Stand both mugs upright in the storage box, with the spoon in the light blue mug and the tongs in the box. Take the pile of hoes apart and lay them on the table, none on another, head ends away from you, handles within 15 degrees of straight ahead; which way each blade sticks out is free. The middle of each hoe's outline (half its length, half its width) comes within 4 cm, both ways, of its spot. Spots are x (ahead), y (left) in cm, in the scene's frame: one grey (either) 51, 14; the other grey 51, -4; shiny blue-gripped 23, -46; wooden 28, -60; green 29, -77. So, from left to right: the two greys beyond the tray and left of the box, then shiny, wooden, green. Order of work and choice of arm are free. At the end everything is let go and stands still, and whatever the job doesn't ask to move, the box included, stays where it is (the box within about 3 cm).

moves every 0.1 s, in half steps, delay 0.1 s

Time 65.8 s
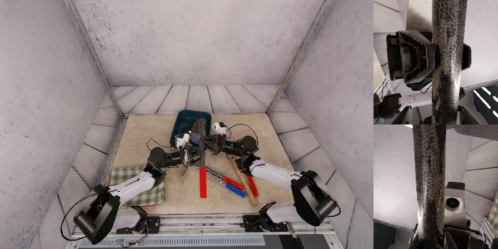C548 R515640354404481519485597519022 L519645341598483513486403483051

L504496511502496499469
L504502511501496502478
L504502511499496503479
L504502511499496503479
L504502511
L504502511
L504502511
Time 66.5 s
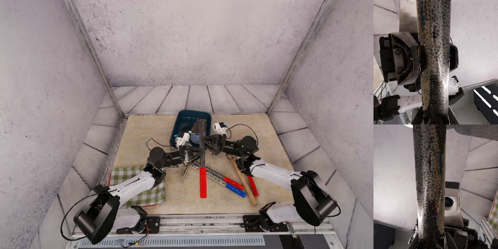C548 R515640354404481519485597519022 L519644341597482513485403481022

L502504512
L502504510
L502504510
L502504510
L501504508
L501504508
L501504508
L501504508
L501504508
L501504508
L501504508
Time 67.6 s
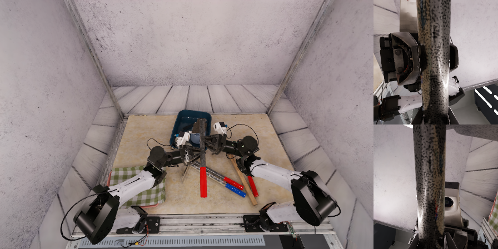C548 R515640354404481519485597519022 L519643341598483513486403480022

R498500501500500500540 L501504508
R500500500500500500540 L501504508
R499502498500498500537 L500502506
R498512494499498496507 L496484495504502494490
R498512494 L495480493505502492490
R500512494 L495478491505502492490
